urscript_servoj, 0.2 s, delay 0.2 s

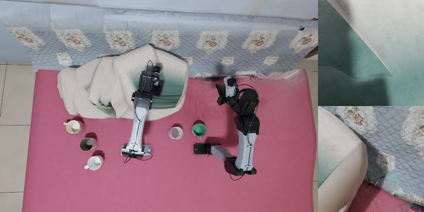R joints 3 75 98 -55 -20 -11, 348 -174 388, 78 39 -50, 44 -90 -2, 0. L joints -10 93 103 -65 22 1, 380 119 294, 47 -46 -75, -40 -87 29, 0. Camera 117 200 1220, 15 -9 -98, -1 -100 9
servoj([0.0585, 1.3117, 1.7104, -0.9585, -0.3505, -0.1890]) # right
rq_move(255) # right
servoj([-0.1779, 1.6213, 1.7975, -1.1277, 0.3827, 0.0255]) # left
rq_move(255) # left

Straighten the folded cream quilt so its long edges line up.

servoj([-0.1581, 1.6654, 1.9233, -1.2610, 0.3895, 0.0431]) # left
